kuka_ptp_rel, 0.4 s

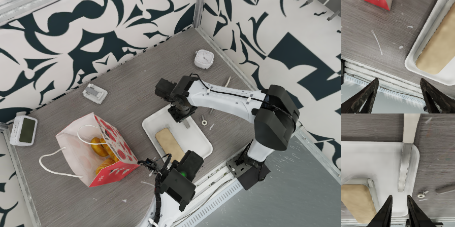R joints 25 107 79 -63 0 23, 306 -163 74, -2 -2 -100, 3 -100 2, 30. L joints -71 101 76 -68 -5 -94, 115 21 97, 6 7 -100, 39 -92 -4, 83. Camera 149 -10 747, 27 -17 -95, -55 -83 -1

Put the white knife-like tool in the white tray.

R: PTP_REL {A1 -2.55, A2 6.56, A3 -0.64, A4 8.60, A5 0.93, A6 0.59}
R: GRIP(30.1)
L: PTP_REL {A1 2.90, A2 -11.67, A3 -8.72, A4 -3.21, A5 0.88, A6 -9.09}
L: GRIP(84.1)
